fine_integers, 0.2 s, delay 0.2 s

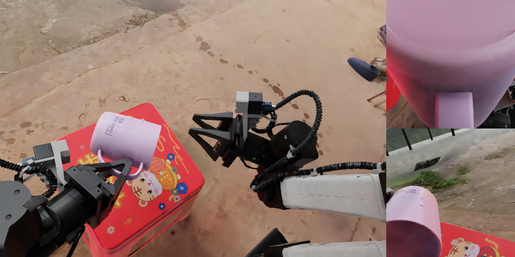R 325 -220 159, 78 63 0, 60 -75 -28, 39. L 318 -59 145, 27 -93 -24, 17 -20 96, 13. Camera 202 13 544, 26 -48 -84, -55 -79 28
32502,-21966,15858,-18144,-3670,-16440,3934,31809,-5905,14543,17796,3573,1228,1329

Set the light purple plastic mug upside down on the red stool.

32176,-26756,16260,-18341,-4044,-16097,4024,32023,-5803,13862,19490,617,3992,0
